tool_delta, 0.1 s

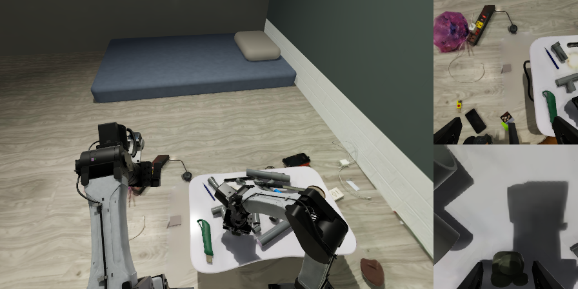R 92 832 332, 0 100 -1, 97 0 -26, 53. L -215 533 368, -1 88 48, 100 -1 3, 95. Camera 847, 1 72 69, 100 -2 0

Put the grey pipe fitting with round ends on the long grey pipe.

R500500500500500500495
